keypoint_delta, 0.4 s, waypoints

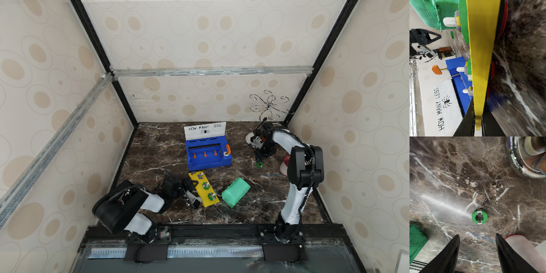R 325 803 513, -3 100 4, 87 1 49, 59. L -55 831 372, 68 49 54, -45 86 -22, 8. Camera 883, -1 76 65, 100 1 0

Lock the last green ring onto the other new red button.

R504520504503502491508500499 L500500500503493502497507498
